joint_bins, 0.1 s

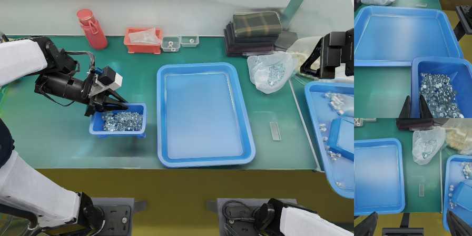R joints -14 78 98 -85 -5 -12, 272 -279 307, 45 0 -89, -1 -100 0, 92. L joints 12 108 72 -74 53 109, 299 159 113, -3 -82 -58, -100 -2 8, 11. Camera 59 3 557, 41 0 -91, 1 -100 0

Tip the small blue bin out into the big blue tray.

128 128 128 128 128 128 255 126 122 123 137 128 114 0
